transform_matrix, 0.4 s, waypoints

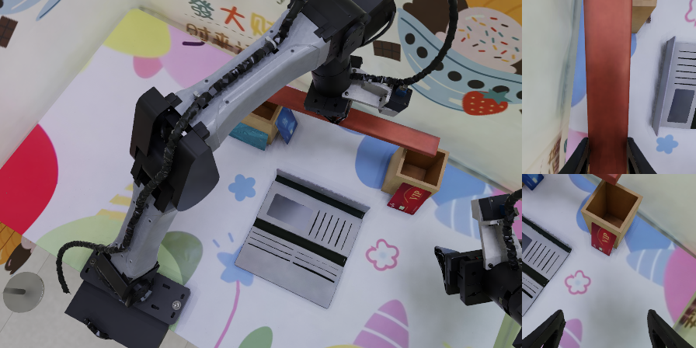R 272 -237 172, 47 32 -82, 58 -81 1, 76. L 408 27 167, 7 -24 -97, -99 -10 -4, 35. Camera 55 1 811, 28 14 -95, 44 -90 0
right matrix: 0.666 0.579 0.469 0.272 0.483 -0.815 0.321 -0.237 0.568 0.013 -0.823 0.172; gripper: 0.076
left matrix: 0.089 -0.994 0.066 0.408 -0.965 -0.102 -0.243 0.027 0.248 -0.042 -0.968 0.167; gripper: 0.035

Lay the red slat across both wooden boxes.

right matrix: 0.667 0.579 0.469 0.272 0.483 -0.815 0.321 -0.237 0.568 0.013 -0.823 0.172; gripper: 0.077
left matrix: 0.026 -1.000 0.007 0.405 -0.968 -0.027 -0.250 0.012 0.250 0.000 -0.968 0.140; gripper: 0.022
